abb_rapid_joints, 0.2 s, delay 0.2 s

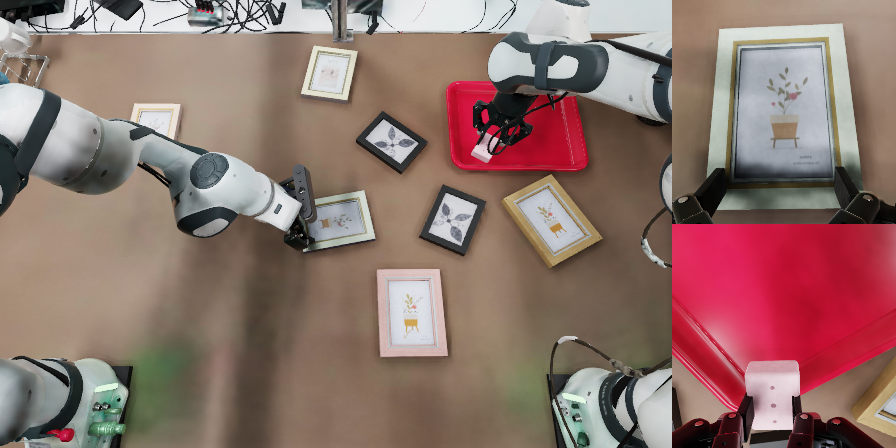R joints 20 32 -7 -104 17 123 36, 570 -351 77, -23 13 -96, -53 -84 1, 35. L joints -12 36 -28 -131 37 183 10, 384 77 19, 8 -41 -91, -98 -20 0, 89. Camera 10 -22 973, 36 3 -93, 2 -100 -3
T_ROB_R: MoveAbsJ [20.1,31.7,-7.1,-103.8,17.0,123.4,35.5], vmax, fine, tool0;
T_ROB_R: g_MoveTo 35.1;
T_ROB_L: MoveAbsJ [-11.8,36.0,-28.0,-131.4,37.4,182.9,9.7], vmax, fine, tool0;
T_ROB_L: g_MoveTo 89.0;

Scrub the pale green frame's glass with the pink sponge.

T_ROB_R: MoveAbsJ [30.5,26.3,-5.0,-113.9,21.8,133.9,57.0], vmax, fine, tool0;
T_ROB_R: g_MoveTo 0.3;
T_ROB_L: MoveAbsJ [-12.5,36.7,-27.2,-131.3,37.4,183.0,9.6], vmax, fine, tool0;
